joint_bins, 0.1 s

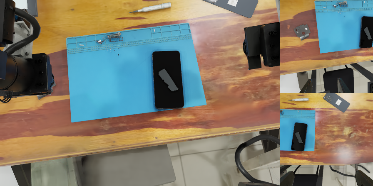R joints -12 77 98 -84 -6 -12, 273 -272 305, 46 0 -89, 2 -100 1, 92. L joints -11 84 93 -82 6 -7, 286 159 251, 27 -15 -95, -10 -99 13, 39. Camera 15 -6 838, 35 -3 -94, -14 -99 -2

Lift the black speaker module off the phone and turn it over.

128 128 128 128 128 128 255 114 141 132 130 126 111 108
